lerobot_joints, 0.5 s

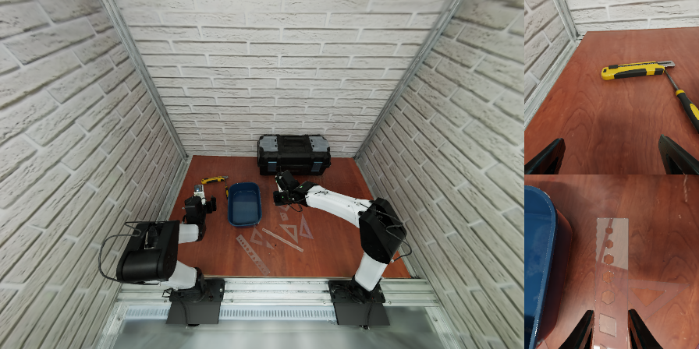R joints 40 108 77 -30 5 25, 367 -21 97, 43 25 -87, 27 -95 -14, 30. L joints 5 90 21 43 -8 4, 374 362 76, 86 22 -45, 18 -97 -13, 89. Camera -48 65 799, 63 0 -78, 0 -100 1
{"right_j1.pos": 39.5, "right_j2.pos": 107.7, "right_j3.pos": 77.4, "right_j4.pos": -29.7, "right_j5.pos": 4.9, "right_j6.pos": 24.7, "right_grip.pos": 34, "left_j1.pos": 5.1, "left_j2.pos": 90.0, "left_j3.pos": 20.6, "left_j4.pos": 42.9, "left_j5.pos": -8.3, "left_j6.pos": 4.5, "left_grip.pos": 100}

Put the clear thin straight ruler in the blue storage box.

{"right_j1.pos": 47.4, "right_j2.pos": 118.8, "right_j3.pos": 96.5, "right_j4.pos": -39.0, "right_j5.pos": 11.1, "right_j6.pos": 37.1, "right_grip.pos": 27, "left_j1.pos": 5.1, "left_j2.pos": 90.0, "left_j3.pos": 20.6, "left_j4.pos": 42.9, "left_j5.pos": -8.3, "left_j6.pos": 4.5, "left_grip.pos": 100}
